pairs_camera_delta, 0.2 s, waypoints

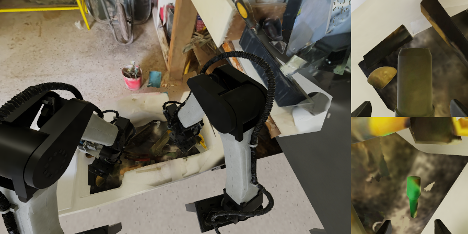R 29 125 746, 1 45 89, 67 66 -34, 44. L -272 183 646, -44 50 75, 31 -70 65, 80. Camera 572, 11 -48 -87

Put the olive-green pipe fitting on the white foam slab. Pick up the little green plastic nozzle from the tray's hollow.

R: position x=-2 y=+12 z=+19 rotation rx=-2.6 ry=+1.1 rz=-1.1 grip=+1 | L: position x=+0 y=+13 z=+22 rotation rx=-3.6 ry=-0.6 rz=+0.6 grip=-1
